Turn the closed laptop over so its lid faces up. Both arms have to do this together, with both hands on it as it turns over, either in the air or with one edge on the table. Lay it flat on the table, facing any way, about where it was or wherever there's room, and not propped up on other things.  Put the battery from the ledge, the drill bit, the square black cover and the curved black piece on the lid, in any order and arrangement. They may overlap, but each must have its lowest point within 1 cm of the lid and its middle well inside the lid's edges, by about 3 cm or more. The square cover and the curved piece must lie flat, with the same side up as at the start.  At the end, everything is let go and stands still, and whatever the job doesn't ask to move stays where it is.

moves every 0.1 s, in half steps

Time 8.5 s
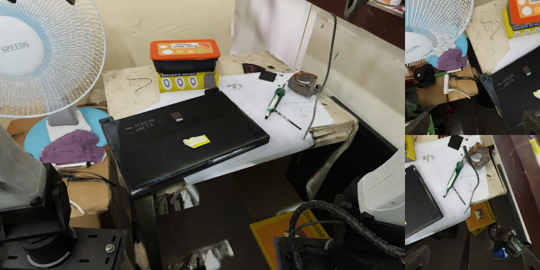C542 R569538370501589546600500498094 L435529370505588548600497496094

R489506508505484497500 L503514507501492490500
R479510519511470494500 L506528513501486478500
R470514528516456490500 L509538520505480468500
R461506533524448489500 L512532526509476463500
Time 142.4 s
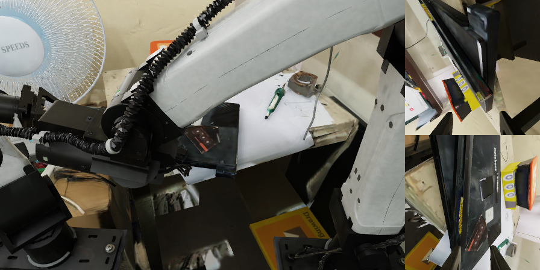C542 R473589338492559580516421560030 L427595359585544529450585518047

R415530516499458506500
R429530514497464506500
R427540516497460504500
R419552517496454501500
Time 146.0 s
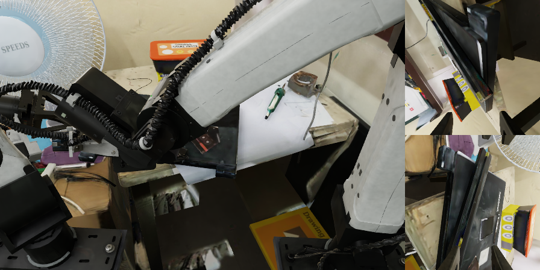C542 R461592342467560573495422562032 L427595359585544529450585518047

R502518500
R498514500
R494508497
R492506499
R492506499
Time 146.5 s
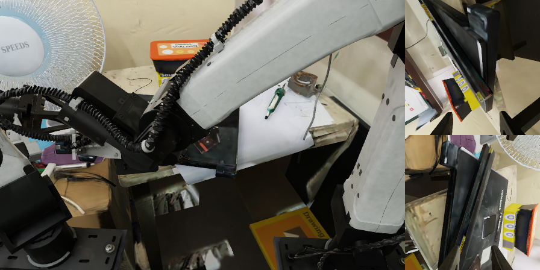C542 R462593342468561573495422563032 L427595359585544529450585518047

R492506499
R494506497
R496504499
hold
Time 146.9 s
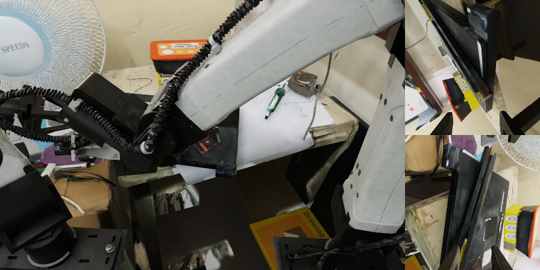C542 R461593341467561572495423563032 L427595359585544529450585518047

hold
hold
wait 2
R486524502500500498495
R471548504500500498495
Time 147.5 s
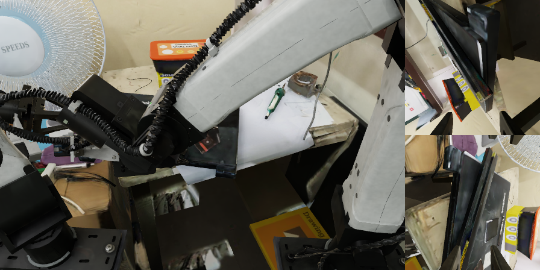C542 R461596341468562572494423564029 L427595359585544529450585518047

R471560516500500498495
R474550529501500504495
R476514527503500508495
R480500529505498509495
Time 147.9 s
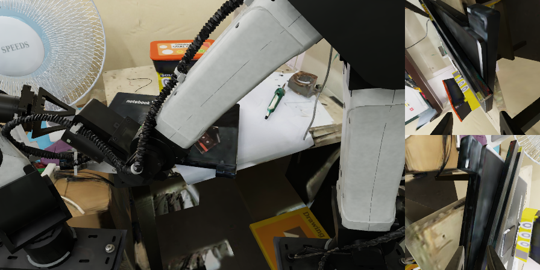C542 R459606345469563571494424565022 L427595359585544529450585518047

R482500526503496505495
R486502526504496503495
R492504529502496500495
R492496527502496500495
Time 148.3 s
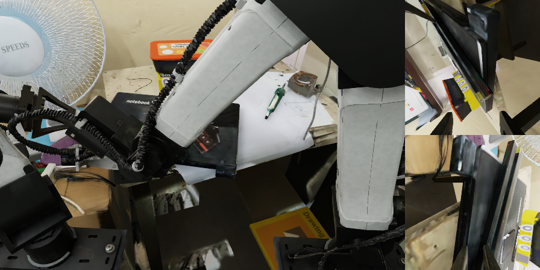C542 R458607347468562571494424564015 L427595359585544529450585518047

R493494533502498500495
R493492533504500503495
R494490540503500505495
R495488548503502505495
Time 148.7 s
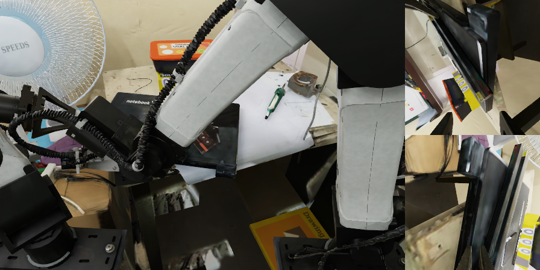C542 R458608346467564569490425565006 L427595359585544529450585518047

R495486550505504507495
R496482556507506509500
R495478564507508509500
R497478566506508511500
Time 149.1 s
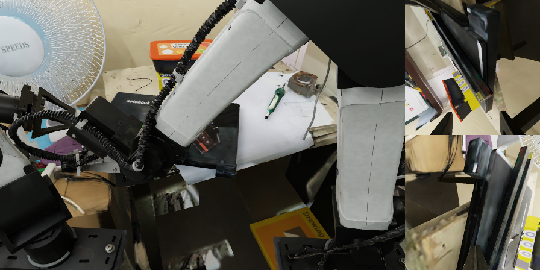C542 R458608346467565568487426566000 L427595359585544529450585518047

R497478566506510511500
R497478566508510511500
R497478566508512511500
R497478566508512511500
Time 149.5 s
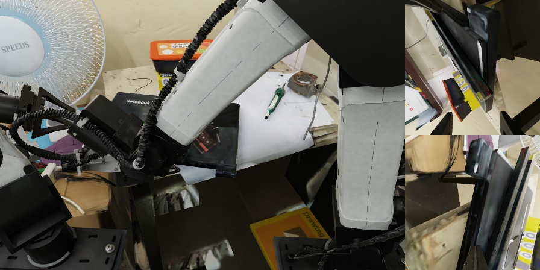C542 R458608345467566567487426566000 L427595359585544529450585518047

R497478566508512511500
R497478566508512511500
R497478566508512511500
R497478566508512511500
R497478566508512513500
R497478566508512513500
R497478566508512513500
R497478566508512511500
R497478566508512511500
R497478566508512511500
R500500500500500500500
hold
R501500494
R501500496
R503492496
R502486498
R502478498
R502472498
R502472498
R502472498
R502474498
R503474496
R502474498
R500474500
R493474503
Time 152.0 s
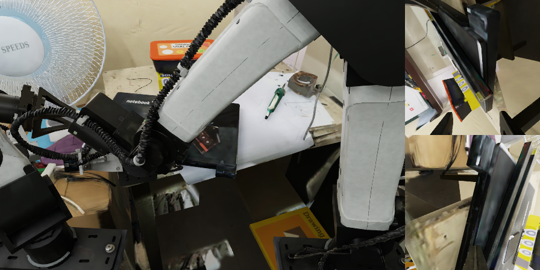C542 R459607345468567567485427567000 L427595359585544529450585518047

R490478503
R492486503
R497494504
hold
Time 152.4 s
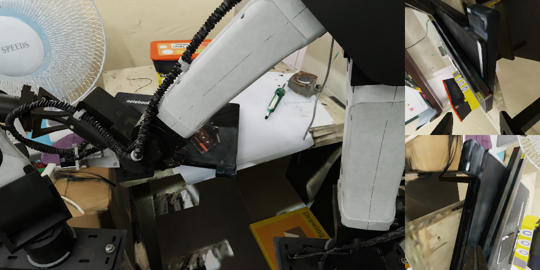C542 R458605345467567567487427567000 L427595359585544529450585518047

hold
R499496506
R496494512
R494494515
R491492519
R495496521
R497500522
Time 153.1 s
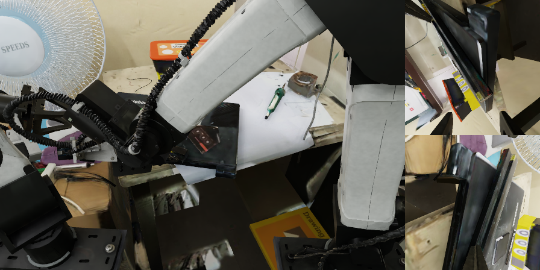C542 R457603348467565568489426566000 L427595359585544529450585518047

R499506520
R497508518
R495510518499494496500
R494510515498494498500
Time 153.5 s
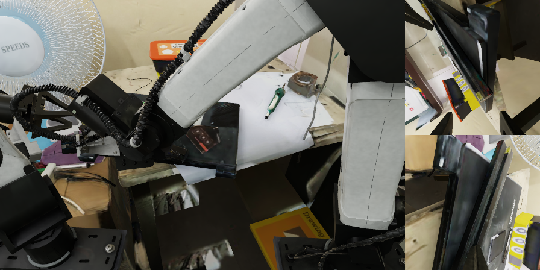C542 R458603351469565569490425566000 L427595359585544529450585518047

R490512515498494498500
R490514511498492498500
R488516512496492499500
R488518512496492499500
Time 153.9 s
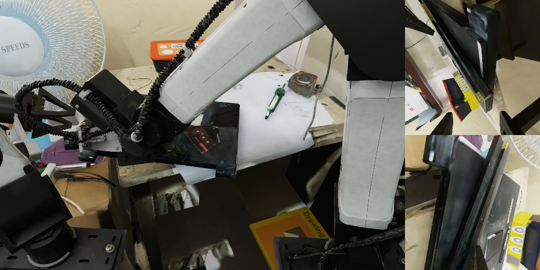C542 R459602353469565569489425565000 L427595359585544529450585518047

R486518510496492499500
R485518506498492500500
R484518502498492500500
R484520500498492500500
